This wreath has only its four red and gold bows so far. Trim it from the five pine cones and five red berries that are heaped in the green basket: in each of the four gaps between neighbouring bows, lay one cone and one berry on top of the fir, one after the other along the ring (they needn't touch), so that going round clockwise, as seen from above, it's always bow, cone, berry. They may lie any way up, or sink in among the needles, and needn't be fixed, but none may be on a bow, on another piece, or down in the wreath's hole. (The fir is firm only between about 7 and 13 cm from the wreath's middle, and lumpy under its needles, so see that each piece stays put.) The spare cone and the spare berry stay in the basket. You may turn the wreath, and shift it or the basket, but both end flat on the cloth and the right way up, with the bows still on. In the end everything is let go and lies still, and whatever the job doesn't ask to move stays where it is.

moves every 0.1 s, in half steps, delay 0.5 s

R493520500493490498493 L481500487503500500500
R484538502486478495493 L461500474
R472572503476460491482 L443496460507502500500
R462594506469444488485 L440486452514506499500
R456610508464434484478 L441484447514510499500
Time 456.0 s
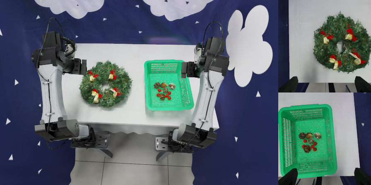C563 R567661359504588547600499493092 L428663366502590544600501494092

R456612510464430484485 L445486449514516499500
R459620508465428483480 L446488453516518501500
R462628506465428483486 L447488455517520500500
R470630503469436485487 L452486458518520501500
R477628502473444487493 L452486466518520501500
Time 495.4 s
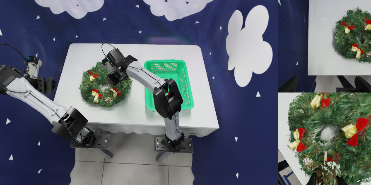C563 R463702370456588514565521573025 L396662346504584555600500494092

R442518498498490511490
R467516499500494510490
R481498501500496510490
R490492497498498507490
R496490495498498504490
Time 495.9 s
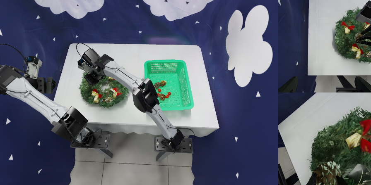C563 R431705370447585505551527582025 L396662346504584555600500494092

R496490495
R496490495
R496490495
R496490495
R498492497
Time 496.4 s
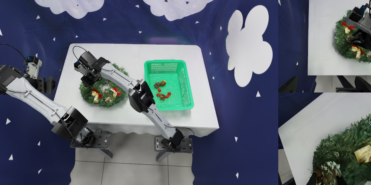C563 R427709370445584504549528582025 L396662346504584555600500494092

R499492498
R499492498
R500492500
R500494500
R500494500
R500494500
R500492500
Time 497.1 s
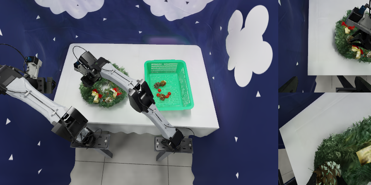C563 R427709370444583503548530582025 L396662346504584555600500494092

R500492500
R500492500
R500512500
R500530500
R503550498
R505558496
R505548496
R503534498
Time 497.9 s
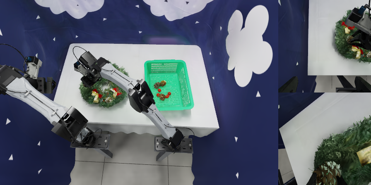C563 R426710370444583503548530583025 L396662346504584555600500494092

R502518499
R500512500
hold
R500494500
R500492500
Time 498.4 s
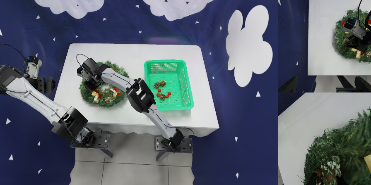C563 R427722370445583503548530582025 L396662346504584555600500494092

R500492500
R500492500
R500492500
R500490500
R500490503
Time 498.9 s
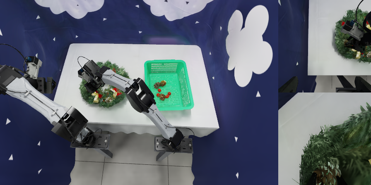C563 R427725370444583503548530582025 L396662346504584555600500494092

R498492501
R498496501
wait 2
R500498503500500500514
R500498503500500500514
R498498501500500500512
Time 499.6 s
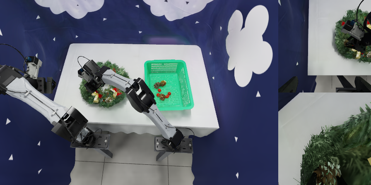C563 R427724370444583503548530582025 L396662346504584555600500494092

hold
hold
hold
R492450509505500506500
R485402513508500511500
R489368513508500511500
